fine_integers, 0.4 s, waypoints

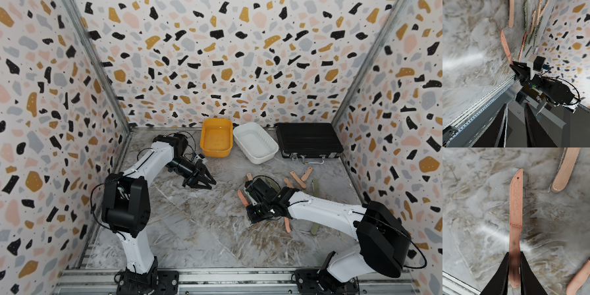R 220 -70 61, 25 23 -94, 39 -91 -12, 17. L 281 94 185, -26 -81 -53, 20 -58 79, 27. Camera -126 67 871, 65 -1 -76, -1 -100 1
22014,-7044,6079,-28760,-5592,-4287,1682,28103,9410,18545,21593,725,-4002,2708

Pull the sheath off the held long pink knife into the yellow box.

23320,-7831,8779,-22731,-12624,-3357,0,28004,9331,18519,21599,761,-4083,2616
